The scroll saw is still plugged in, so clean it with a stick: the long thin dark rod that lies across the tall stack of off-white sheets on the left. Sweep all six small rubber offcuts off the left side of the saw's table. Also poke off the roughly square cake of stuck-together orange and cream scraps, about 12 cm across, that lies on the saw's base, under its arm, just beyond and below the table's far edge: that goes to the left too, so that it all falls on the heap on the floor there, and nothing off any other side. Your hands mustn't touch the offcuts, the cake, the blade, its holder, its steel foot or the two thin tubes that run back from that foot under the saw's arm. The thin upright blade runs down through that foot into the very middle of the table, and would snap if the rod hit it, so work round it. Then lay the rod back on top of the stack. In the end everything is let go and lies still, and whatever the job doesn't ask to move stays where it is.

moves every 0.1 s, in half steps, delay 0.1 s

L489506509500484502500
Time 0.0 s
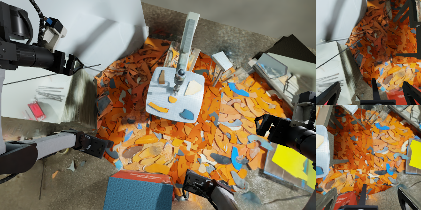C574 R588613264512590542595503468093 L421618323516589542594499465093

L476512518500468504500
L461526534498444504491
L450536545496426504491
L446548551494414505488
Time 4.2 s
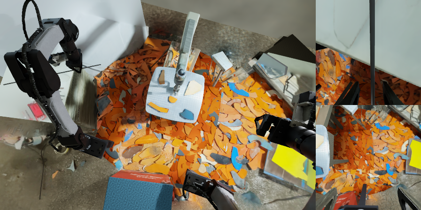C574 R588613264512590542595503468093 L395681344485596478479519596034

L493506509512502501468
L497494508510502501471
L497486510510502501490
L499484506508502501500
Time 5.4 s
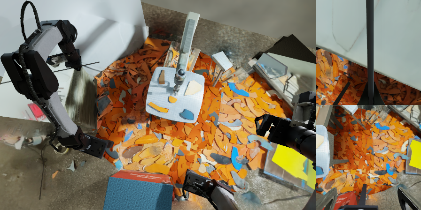C574 R588613264512590542595503468093 L394679345485597482479514597004

L497458492
L499476490
L499486490
L497486494
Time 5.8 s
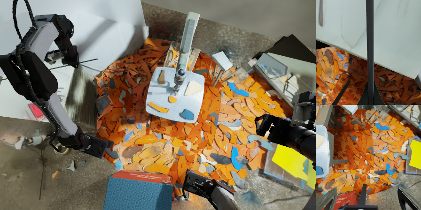C574 R588613264512590542595503468093 L394674345485597483479513597004

L498486496
L498486496
L498488498
L498492498
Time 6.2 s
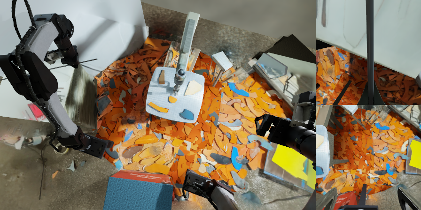C574 R588613264512590542595503468093 L394673344485597482479514597004

L498494498
L498496500
hold
hold
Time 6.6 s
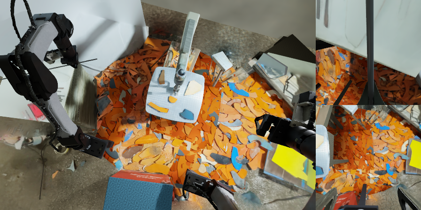C574 R588613264512590542595503468093 L394672344485597482479515597004

hold
hold
L509498491498508502497
L518494482496516504497
L552490451492532505497
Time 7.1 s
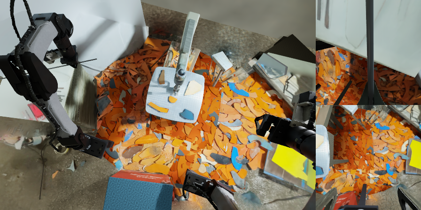C574 R588613264512590542595503468093 L394672344484597482480514597004

L584490426486546505497
L612488406484558505497
L620486401486564505497
L615488389488566503497
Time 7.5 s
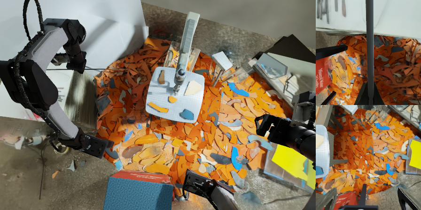C574 R588613264512590542595503468093 L407667332477596482504519598004

L610490384490566503497
L602492380492564501497
L600492379492562499497
L593494377492560499497
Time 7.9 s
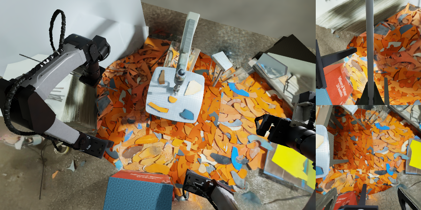C574 R588613264512590542595503468093 L426663314471595491540521589004

L589494374492558497497
L583496370491558495497
L578496366489556493497
L572496365489552493497
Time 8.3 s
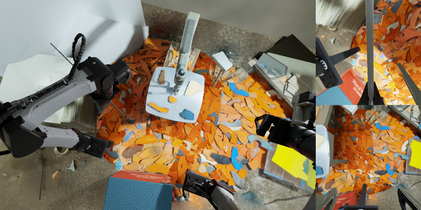C574 R588613264512590542595503468093 L442659296472596503572518567004

L568496363489548493497
L564498360489546493497
L560498360487544493497
L558496358487542493497
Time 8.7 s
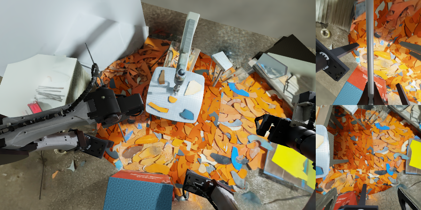C574 R588613264512590542595503468093 L455655275481597512592513537004

L560490358489540491497
L559486354491538489497
L557488350491536491497
L553494349491534493497
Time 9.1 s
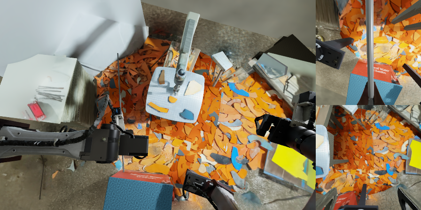C574 R588613264512590542595503468093 L465651253494599514600506507004

L552496347493532495497
L554498345495528494497
L558500342495526492497
L561510354497524494497
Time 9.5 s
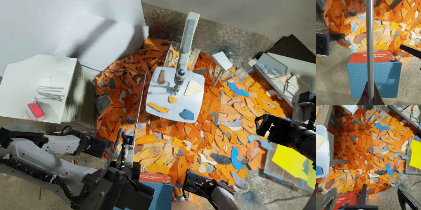C574 R588613264512590542595503468093 L474647229504599512599498483004

L566518368501522494497
L583532392505518493497
L595544413508516495497
L614562446512514497497
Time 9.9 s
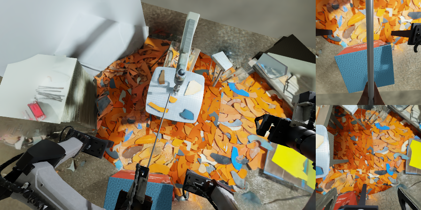C574 R588613264512590542595503468093 L485647207511599510595492469004

L628574468512514497497
L630584498514510501497
L632588520512506501497
L605574525508502501497
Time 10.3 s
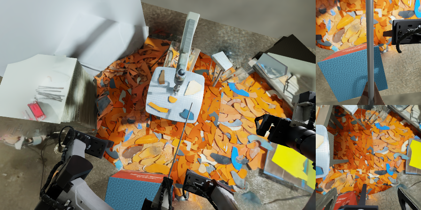C574 R588613264512590542595503468093 L504655202514598513593491464004

L574562517506500503497
L539544505
L520534498
L506534499503502506497
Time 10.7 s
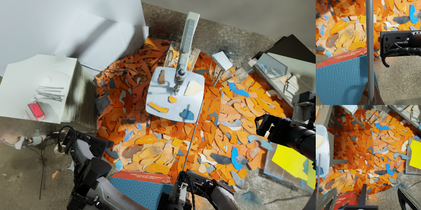C574 R588613264512590542595503468093 L515660205516598515593490465004

L504536500503500506497
L506536499
L506536499
L506534499
L504530500
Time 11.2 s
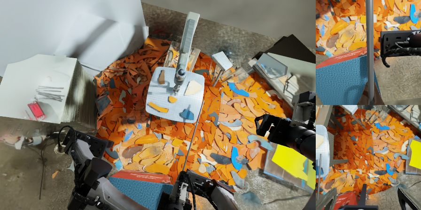C574 R588613264512590542595503468093 L515661205515598515593491464004

L504520500
L502506500
hold
hold
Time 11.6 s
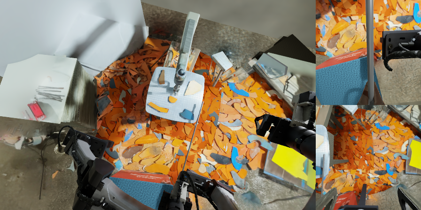C574 R588613264512590542595503468093 L516664205513598516593493464004

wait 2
L496502498500504502497
L492508499498508504497
L484516499499508506497
L476520502497510508497
L472506501495506509497
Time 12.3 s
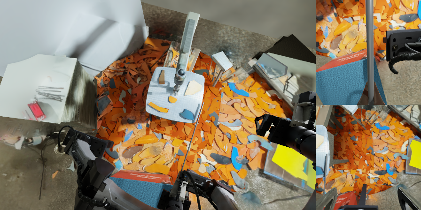C574 R588613264512590542595503468093 L514669206509598519592499462004

L470488499490504505497
L461474495486498503497
L449474497486494505497
L445476495487488507497
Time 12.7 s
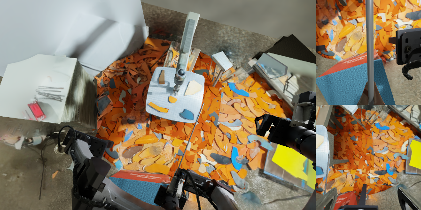C574 R588613264512590542595503468093 L510671209507598521590503457004

L439478493487480509497
L433482492489476511497
L429484490489474511497
L431484488489476511497
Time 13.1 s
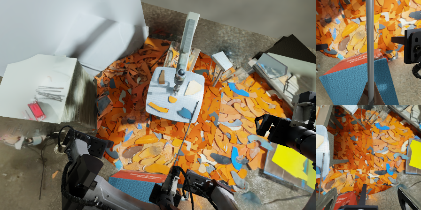C574 R588613264512590542595503468093 L505671211505598520591504460004

L430484486487476509497
L425484487487480507497
L419484489487482507497
L417482489486484505497
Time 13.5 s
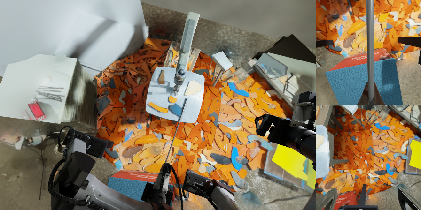C574 R588613264512590542595503468093 L497671212501598521593507465004

L419482489486486505497
L419484495486490503497
L420486503488494503497
L419486517488496503497
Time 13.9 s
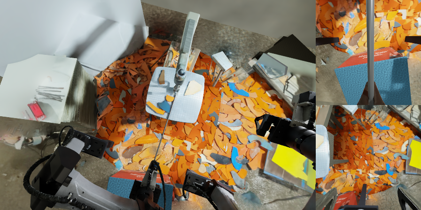C574 R588613264512590542595503468093 L485670215498598521594509467004

L420486525488496503497
L412488530488492503497
L404488529488490503497
L392488530490488503497
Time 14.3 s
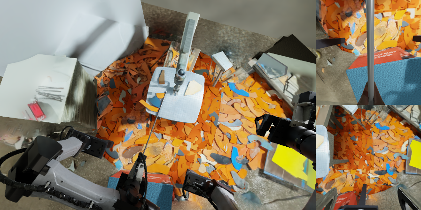C574 R588613264512590542595503468093 L473670221497598520593509465004

L386486528492488503497
L398470507496492502497
L414454486500498502497
L474456458502508502497
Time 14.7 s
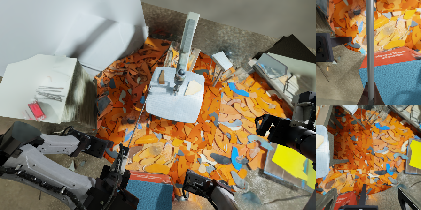C574 R588613264512590542595503468093 L458667226498598518594508466004

L525462446504514504497
L575472439504514502497
L593488441506516501497
L591496460506514499497
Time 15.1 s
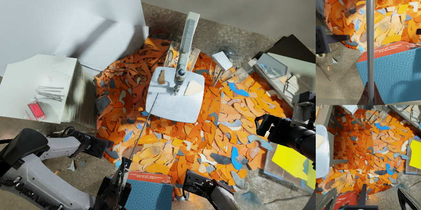C574 R588613264512590542595503468093 L464663216499598519591508460004

L586494474506510497497
L587494484504504498497
L591494486502502496497
L602498493498496496497
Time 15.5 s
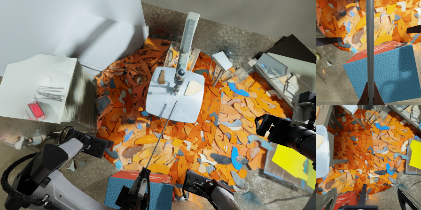C574 R588613264512590542595503468093 L480665209501598519590507457004

L610500500493492495497
L601496509491488493497
L587494510491486493497
L547492504494492497497
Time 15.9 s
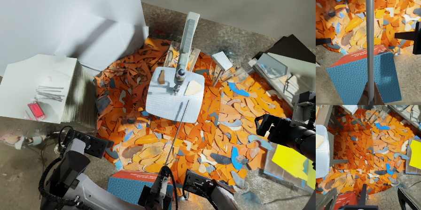C574 R588613264512590542595503468093 L498666209505599516593502462004

L520492496
L497494492
L493494493
L495494492
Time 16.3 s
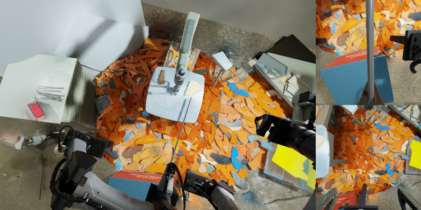C574 R588613264512590542595503468093 L503666210506599515594499465004

L495494492
L495494492
L495496494
L495500494
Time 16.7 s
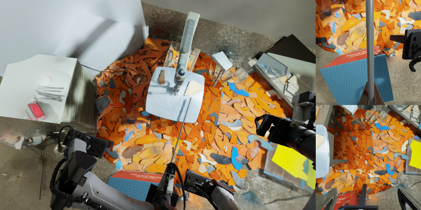C574 R588613264512590542595503468093 L503665210506599514594500465004

L498500496
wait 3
L502506496
L503510494496502500497
L504516498494502501497
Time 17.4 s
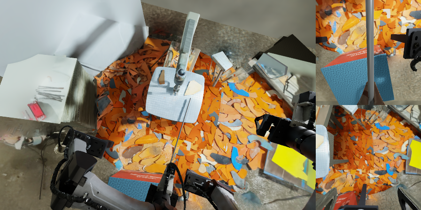C574 R588613264512590542595503468093 L503665210505599514594500465004

L506520501494504501497
L508518519
L509512537
L515508553
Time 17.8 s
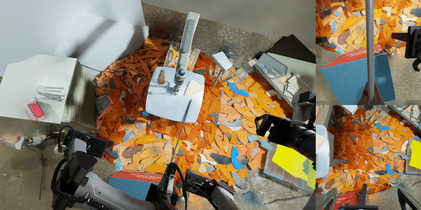C574 R588613264512590542595503468093 L503667210504599513593501463004

L516500563496502496497
L512490561498500496497
L509480555497498494497
L513466531497500490497
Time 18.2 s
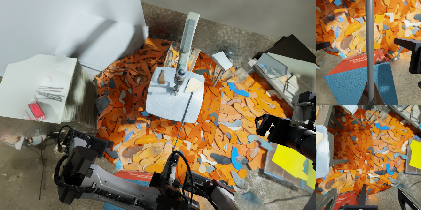C574 R588613264512590542595503468093 L505670220502599515593504463004

L517456513499502486497
L541452514492506473497
L569448528484508459497
L589456552481508447497
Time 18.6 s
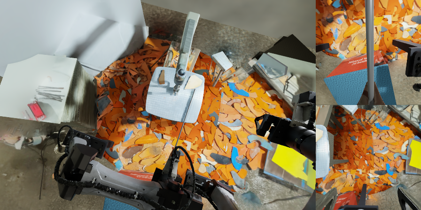C574 R588613264512590542595503468093 L508668223505599513592500462004

L601466569479506444497
L588478564483504449497
L577482553488500455497
L554478525493502465497
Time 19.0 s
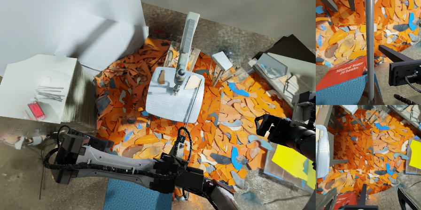C574 R588613264512590542595503468093 L518668235522597506591482464004

L539470507494504472497
L526468498494504478497
L520468498494502482497
L514468501497502484497
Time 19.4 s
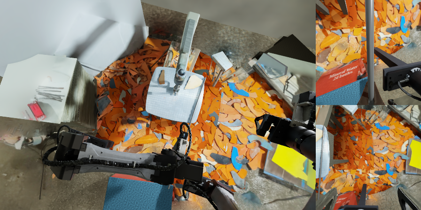C574 R588613264512590542595503468093 L522669236529596504589475463004

L512468503497500484497
L512472503499500486497
L510480503499500490497
L506494501
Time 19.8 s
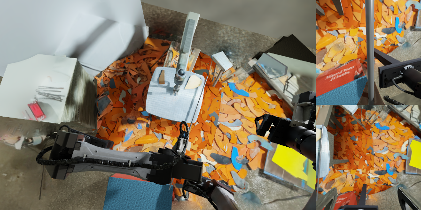C574 R588613264512590542595503468093 L523666236534594502588469463004

L502504502
L498506502
L498504502
hold
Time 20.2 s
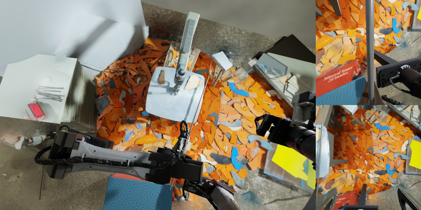C574 R588613264512590542595503468093 L524665236536593502587467463004

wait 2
L495502509498506502497
L491504517496512502497
L487506531496514504497
L487504539494514503497
L486504527494510503497
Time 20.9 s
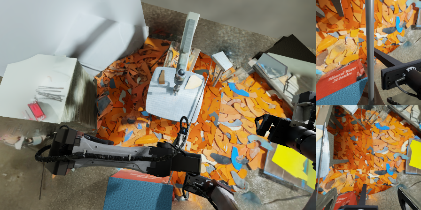C574 R588613264512590542595503468093 L522668241533594500587470461004

L483510514494506505497
L470508507497506508497
L457506510499504512497
L441504519501502516497
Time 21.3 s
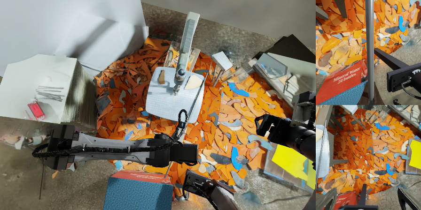C574 R588613264512590542595503468093 L520669245531595499586472458004

L428504525502500518497
L426504527500492518497
L428504527499486516497
L464504519497472510497
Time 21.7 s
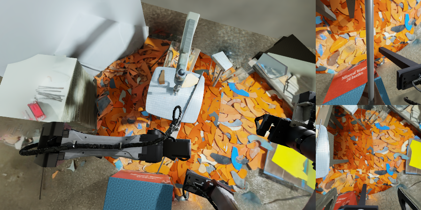C574 R588613264512590542595503468093 L512669249527596500587476456004

L493504511495462507497
L529504505492452499497
L553504503491446495497
L573508504491444489497
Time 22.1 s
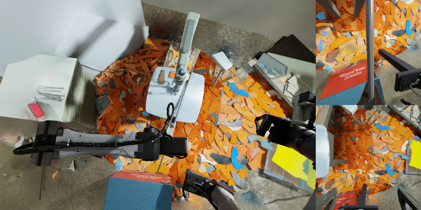C574 R588613264512590542595503468093 L511667250527596502591474469004

L582510501493446485497
L587510502494446478497
L589508502494446474497
L591506508495446468497
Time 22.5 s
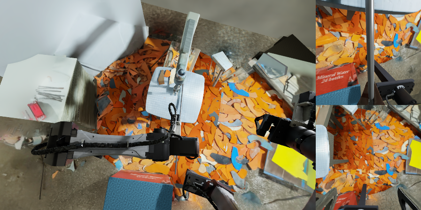C574 R588613264512590542595503468093 L524667251536593506593464490004

L593504512495446464497
L594502518497446462497
L594502524498446460497
L591502528501448462497
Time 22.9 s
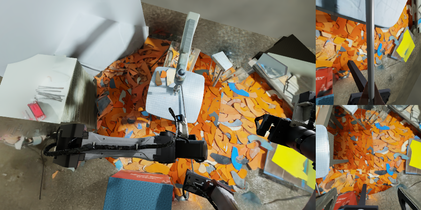C574 R588613264512590542595503468093 L537667253550585515585448509004

L585504530503450464497
L577504535505454465497
L569504536505456467497
L559504531506462473497
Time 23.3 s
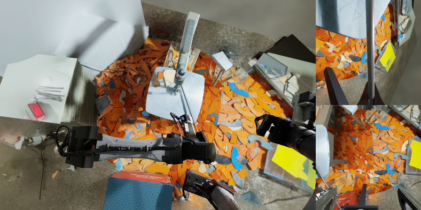C574 R588613264512590542595503468093 L549666258559575529572434522004

L551502528506468477497
L537504513505482488497
L524506500504492496497
L505504486501508506497
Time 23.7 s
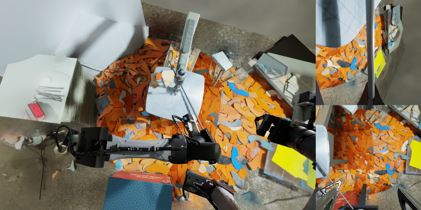C574 R588613264512590542595503468093 L555666262562569538563428528004

L488502473499520514497
L454506452497538530497
L426498432493552539497
L397490421492562547497
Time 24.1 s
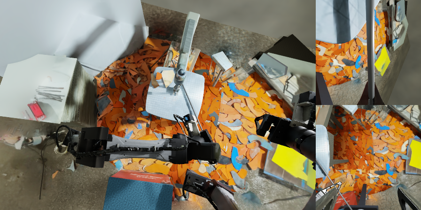C574 R588613264512590542595503468093 L552668259560574532571433522004

L382484412493568551497
L372492411497566554497
L364504414499566558497
L361514406503552554497
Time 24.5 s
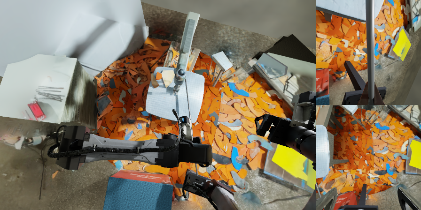C574 R588613264512590542595503468093 L537663250549586514587450501004

L365514402504540548497
L369510383505530538497
L378504372505526530497
L378502376504522524497
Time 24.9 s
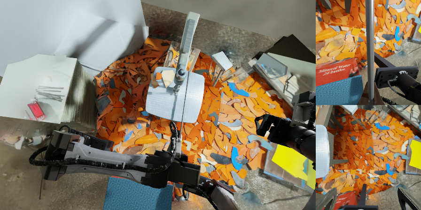C574 R588613264512590542595503468093 L518664233532594506593470479004

L380502388504518520497
L376502415504516518497
L373502433505514514497
L374500461505516512497
